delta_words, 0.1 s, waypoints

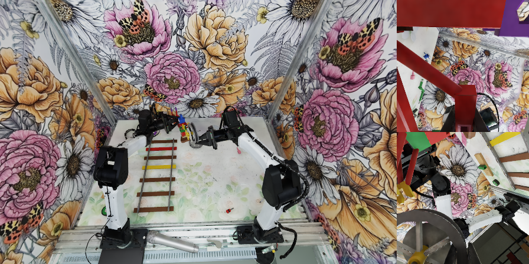R -10 613 448, -96 28 -6, 26 74 -62, 12. L -109 646 622, 90 7 42, -3 -97 23, 16. Camera 885, 0 77 63, 100 0 0

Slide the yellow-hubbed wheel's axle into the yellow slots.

R left 8 down 10 away 1 tipnear 1 ccw 2 close 12 L near 1 tipaway 0 close 16
